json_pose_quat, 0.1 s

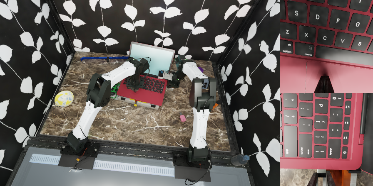R 448 -180 52, 4 32 -95, 98 -18 -2, 12. L 386 40 58, 0 0 -100, -1 -100 0, 0. Camera -175 -28 909, 54 4 -84, 9 -100 2
{"right": {"position": [0.448, -0.180, 0.052], "rotation": [0.112, -0.760, -0.629, -0.121], "gripper": 0.012}, "left": {"position": [0.386, 0.040, 0.058], "rotation": [0.002, 1.000, -0.003, 0.000], "gripper": 0.000}}

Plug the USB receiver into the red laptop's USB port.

{"right": {"position": [0.453, -0.175, 0.052], "rotation": [0.111, -0.755, -0.632, -0.135], "gripper": 0.000}, "left": {"position": [0.385, 0.042, 0.053], "rotation": [-0.004, 1.000, -0.002, -0.004]}}
